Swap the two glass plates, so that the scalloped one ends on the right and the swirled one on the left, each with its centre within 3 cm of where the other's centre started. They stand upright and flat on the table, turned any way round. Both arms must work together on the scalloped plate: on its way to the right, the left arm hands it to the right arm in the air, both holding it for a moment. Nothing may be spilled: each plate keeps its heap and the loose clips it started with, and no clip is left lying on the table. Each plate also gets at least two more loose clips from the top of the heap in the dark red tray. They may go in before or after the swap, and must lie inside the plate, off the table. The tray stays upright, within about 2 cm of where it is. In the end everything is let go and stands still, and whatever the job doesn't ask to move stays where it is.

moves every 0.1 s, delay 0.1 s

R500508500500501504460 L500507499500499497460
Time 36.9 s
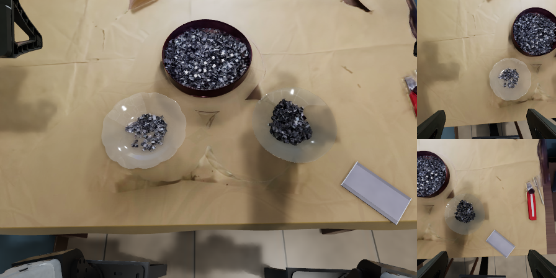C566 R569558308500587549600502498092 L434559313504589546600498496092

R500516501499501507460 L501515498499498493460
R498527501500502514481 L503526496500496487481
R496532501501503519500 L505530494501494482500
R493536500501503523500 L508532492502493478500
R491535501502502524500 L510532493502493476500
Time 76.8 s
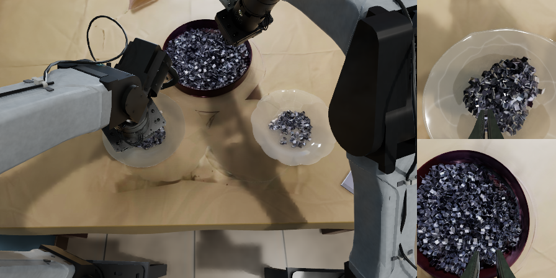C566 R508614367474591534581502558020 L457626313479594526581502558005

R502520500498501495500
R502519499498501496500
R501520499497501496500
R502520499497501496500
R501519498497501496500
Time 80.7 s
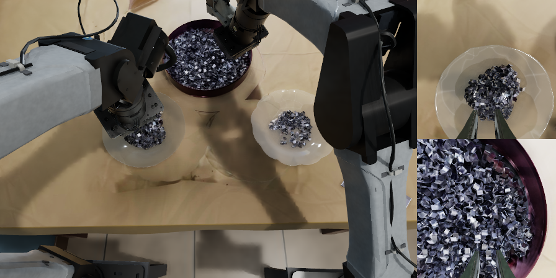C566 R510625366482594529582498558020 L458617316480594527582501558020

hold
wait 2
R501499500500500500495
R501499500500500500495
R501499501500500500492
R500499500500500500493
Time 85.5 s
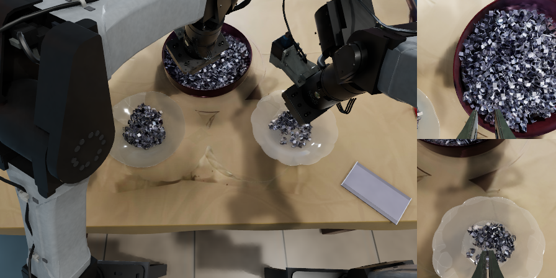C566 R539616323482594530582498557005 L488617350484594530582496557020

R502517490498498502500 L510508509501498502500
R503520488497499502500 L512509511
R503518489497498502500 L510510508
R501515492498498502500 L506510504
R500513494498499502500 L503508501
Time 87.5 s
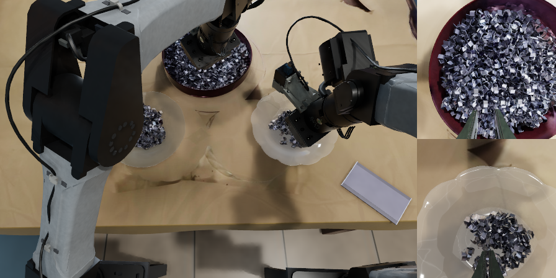C566 R541627317479594528581500558005 L492619354481593530581497559020

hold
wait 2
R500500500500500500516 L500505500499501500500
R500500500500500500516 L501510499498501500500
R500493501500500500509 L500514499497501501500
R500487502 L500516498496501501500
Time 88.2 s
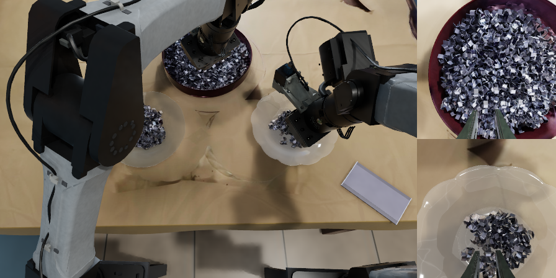C566 R541627317479594528581501558020 L492621354481594529581498559020

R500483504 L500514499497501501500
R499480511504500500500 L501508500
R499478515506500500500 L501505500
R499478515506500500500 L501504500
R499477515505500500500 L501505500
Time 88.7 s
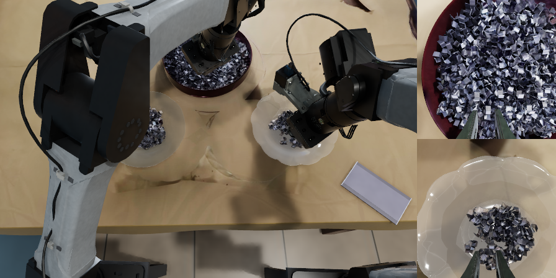C566 R541626315480595524581503558020 L492624354479594527581501559020

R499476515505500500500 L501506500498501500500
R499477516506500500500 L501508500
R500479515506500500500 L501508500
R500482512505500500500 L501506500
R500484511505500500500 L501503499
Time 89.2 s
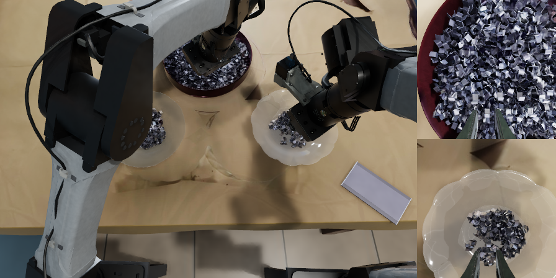C566 R541622317480595524581503558020 L492625354479594526581502559020

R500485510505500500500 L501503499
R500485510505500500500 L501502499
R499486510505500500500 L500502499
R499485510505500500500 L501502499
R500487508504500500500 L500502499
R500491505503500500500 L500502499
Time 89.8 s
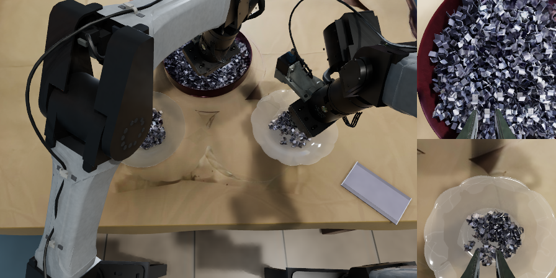C566 R541621319479594526581502558020 L492625354479594526581501559020

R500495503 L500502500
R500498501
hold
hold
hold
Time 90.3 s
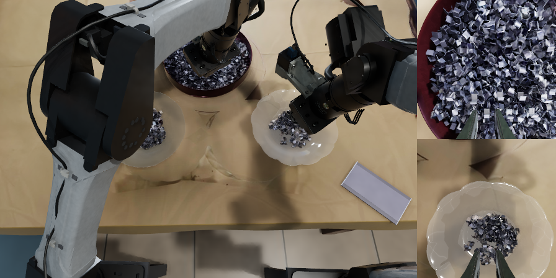C566 R541619320479594528581501558020 L493626354480595526581502558020

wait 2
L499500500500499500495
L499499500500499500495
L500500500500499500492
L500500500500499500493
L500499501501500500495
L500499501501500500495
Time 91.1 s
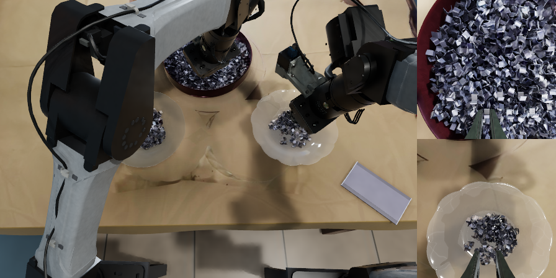C566 R541619320479594528581500558020 L493626354480595525581502558008

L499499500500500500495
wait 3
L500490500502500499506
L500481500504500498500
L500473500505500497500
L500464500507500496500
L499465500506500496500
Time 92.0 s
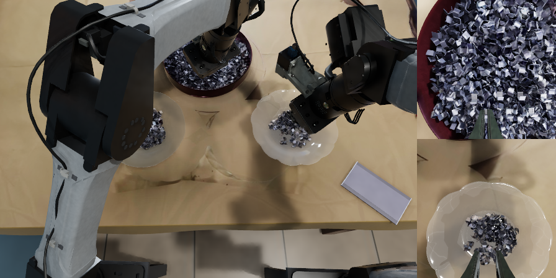C566 R541619320479594528581500558020 L493625354480594526581501558005

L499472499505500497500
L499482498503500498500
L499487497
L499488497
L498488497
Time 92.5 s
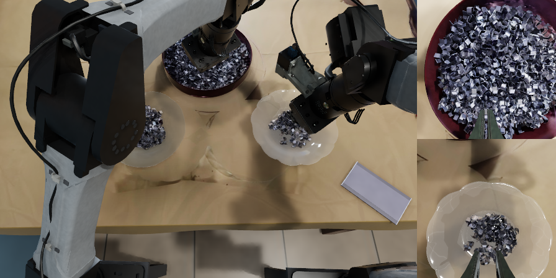C566 R541619320479594528581500558020 L493620354482594529581498558005

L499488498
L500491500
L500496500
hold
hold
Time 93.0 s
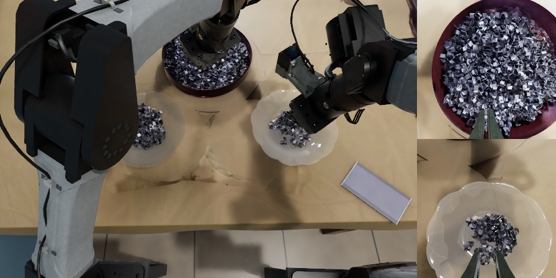C566 R541619320479594528581500558020 L493617354483594531581496558005

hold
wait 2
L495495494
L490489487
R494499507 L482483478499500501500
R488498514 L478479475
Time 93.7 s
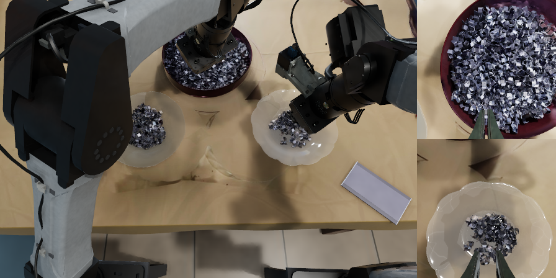C566 R541618320479594529581500558020 L490616349482594529581497558005

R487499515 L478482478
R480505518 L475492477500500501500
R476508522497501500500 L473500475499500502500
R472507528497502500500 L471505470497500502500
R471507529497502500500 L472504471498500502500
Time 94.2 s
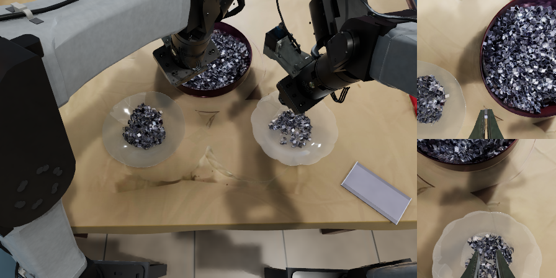C566 R534615330479592532580498560020 L481611338482594529581498558005

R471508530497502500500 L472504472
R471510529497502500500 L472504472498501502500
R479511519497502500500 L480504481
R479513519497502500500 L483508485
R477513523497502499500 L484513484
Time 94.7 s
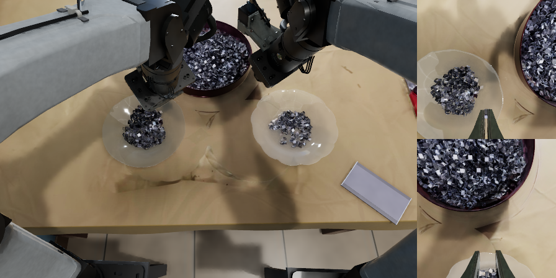C566 R524613342478592533580498559020 L471612327481594528581499559005

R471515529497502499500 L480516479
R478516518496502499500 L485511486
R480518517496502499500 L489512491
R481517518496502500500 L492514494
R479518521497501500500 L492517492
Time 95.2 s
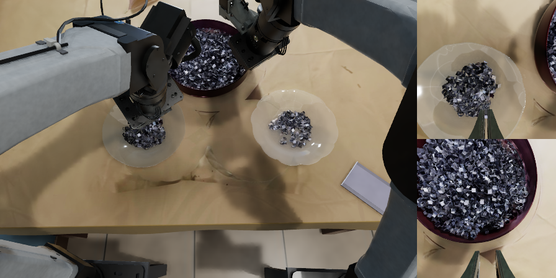C566 R515614353477591534581498559020 L466617321481594528581499559005

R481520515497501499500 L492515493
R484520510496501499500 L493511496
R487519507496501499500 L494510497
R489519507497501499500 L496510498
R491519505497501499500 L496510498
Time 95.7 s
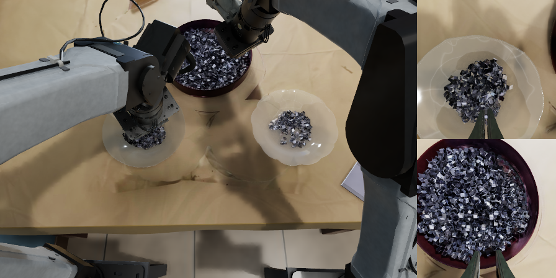C566 R509615360477591534581499559020 L464622318481594528581500558005

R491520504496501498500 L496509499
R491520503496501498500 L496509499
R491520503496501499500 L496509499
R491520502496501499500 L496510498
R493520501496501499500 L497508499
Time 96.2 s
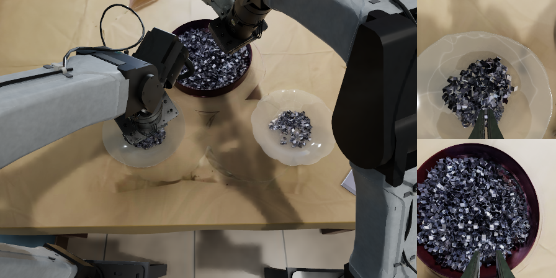C566 R506615363477591535581498558020 L463624318481594528581499558005

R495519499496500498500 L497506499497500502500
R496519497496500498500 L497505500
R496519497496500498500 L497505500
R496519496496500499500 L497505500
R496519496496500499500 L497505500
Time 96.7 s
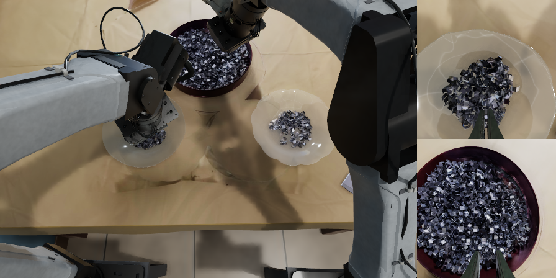C566 R505615364477591535581498558020 L463625317481594528581499558005

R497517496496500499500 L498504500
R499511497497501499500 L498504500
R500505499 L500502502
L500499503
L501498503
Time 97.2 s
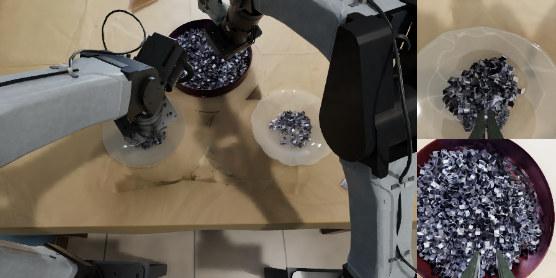C566 R505620363478592532581499558020 L463626317480594526581502558005

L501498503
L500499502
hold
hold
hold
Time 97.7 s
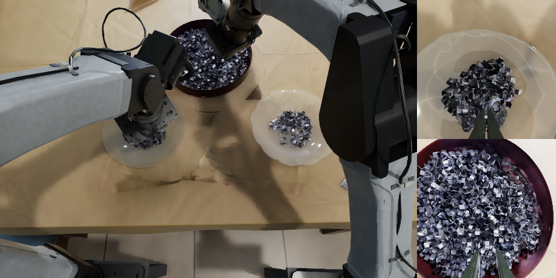C566 R505620363478592532582499558020 L463626317480594526581501558005

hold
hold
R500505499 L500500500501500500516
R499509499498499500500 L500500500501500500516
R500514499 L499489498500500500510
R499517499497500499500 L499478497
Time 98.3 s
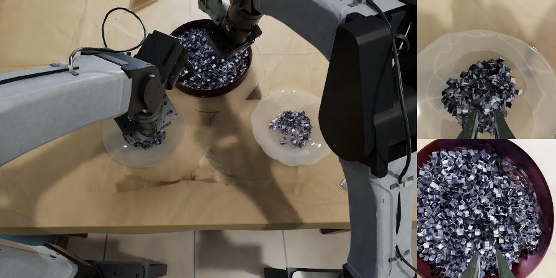C566 R505621363478593531582499558020 L463626317479594526581502558020

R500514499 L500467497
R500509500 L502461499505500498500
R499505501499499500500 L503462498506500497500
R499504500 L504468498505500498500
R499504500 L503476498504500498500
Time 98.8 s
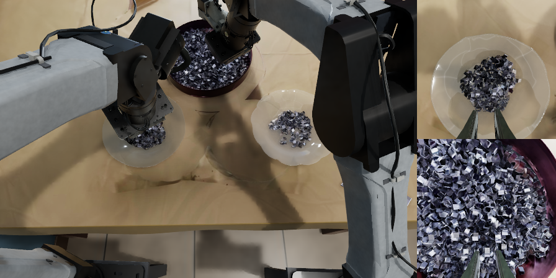C566 R505625363480594529582500558020 L461616315478595523581504558020

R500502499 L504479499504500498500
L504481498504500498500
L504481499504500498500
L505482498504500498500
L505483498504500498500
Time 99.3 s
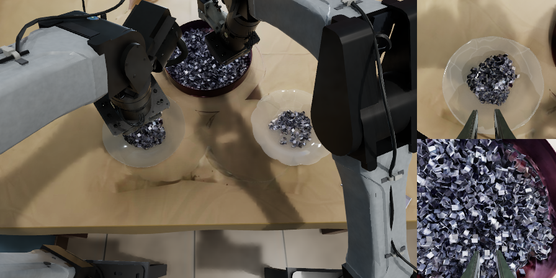C566 R505626363480594528582500558020 L461611314478595523581505558020

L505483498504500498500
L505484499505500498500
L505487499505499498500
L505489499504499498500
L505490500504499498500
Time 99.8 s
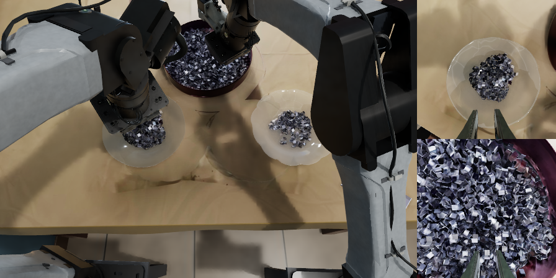C566 R505626363480594528582500558020 L461608313478595524581505558020

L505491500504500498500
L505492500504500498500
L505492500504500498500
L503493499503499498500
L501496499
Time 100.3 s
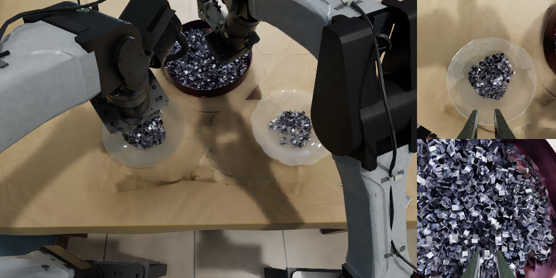C566 R505626363480594528581500558020 L462606313479594526581502558020

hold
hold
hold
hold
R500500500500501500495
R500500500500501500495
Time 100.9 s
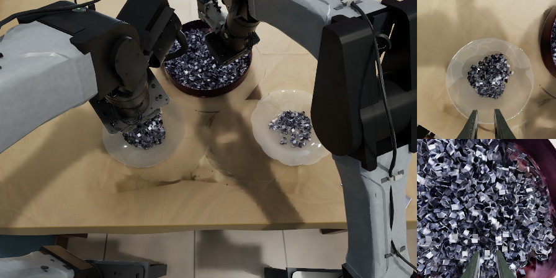C566 R505626363480594528581500558019 L462606313479594527581501559020

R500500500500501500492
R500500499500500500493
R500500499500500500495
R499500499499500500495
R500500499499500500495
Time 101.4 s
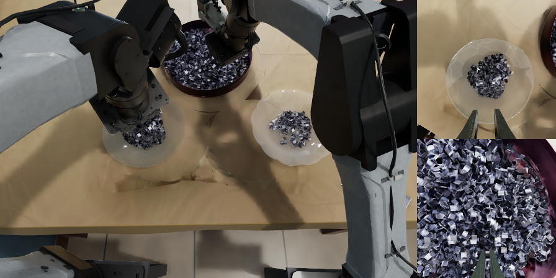C566 R505626363480594529581500558005 L462606313479594527581501559020

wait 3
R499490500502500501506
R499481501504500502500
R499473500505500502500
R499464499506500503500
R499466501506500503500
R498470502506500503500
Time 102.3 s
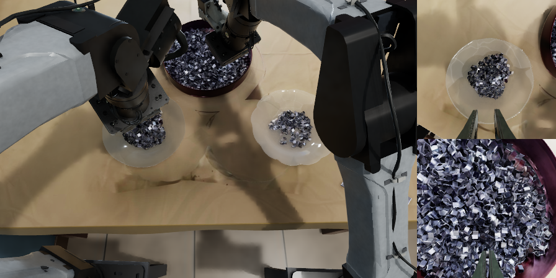C566 R505623363479593530581499558005 L462606313479594527581501559020

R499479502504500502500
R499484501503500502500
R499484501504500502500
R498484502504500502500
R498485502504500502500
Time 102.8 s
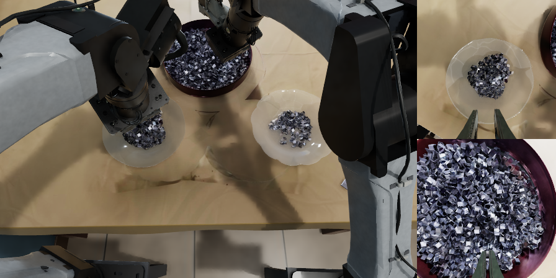C566 R505621362479593531581499558005 L462606313479594527581501559020

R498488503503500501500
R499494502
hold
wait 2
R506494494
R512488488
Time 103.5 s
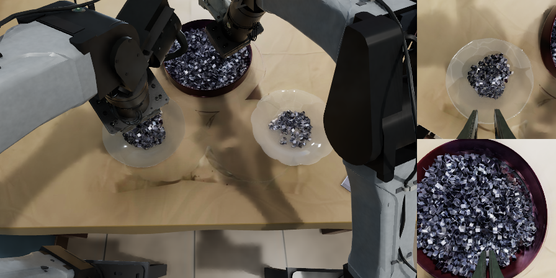C566 R505617363478592533581498558005 L462606313479594527581501559020

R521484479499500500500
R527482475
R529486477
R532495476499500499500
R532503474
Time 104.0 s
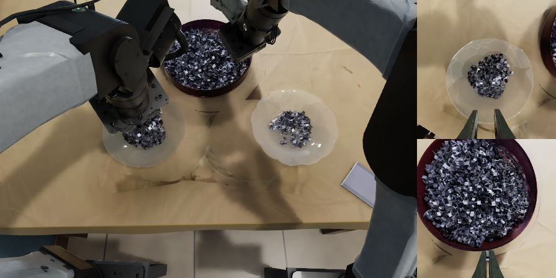C566 R512610354478592533582499557005 L462606313479594527581501559020

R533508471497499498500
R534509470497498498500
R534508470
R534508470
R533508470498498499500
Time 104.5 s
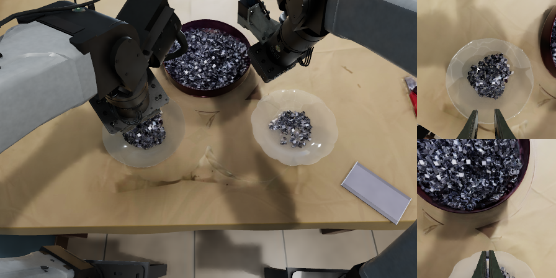C566 R525611341479593531582499557005 L462606313479594527581501559020

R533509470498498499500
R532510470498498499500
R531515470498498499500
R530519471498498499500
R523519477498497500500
